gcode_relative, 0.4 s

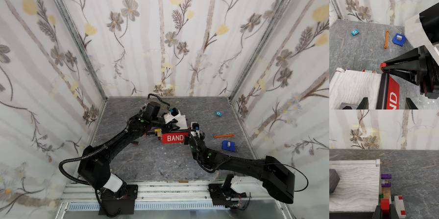R 300 -107 184, 97 6 -25, 6 -100 0, 10. L 292 -17 252, 16 -87 -47, -98 -19 1, 41. Camera -127 63 893, 64 -2 -77, -1 -100 1

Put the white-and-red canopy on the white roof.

T1 G91 G1 X-0.8 Y-1.3 Z0.0 A0.0 B0.0 C0.0 S32.9
T2 G91 G1 X0.0 Y0.0 Z0.0 A0.0 B0.0 C0.0 S41.7
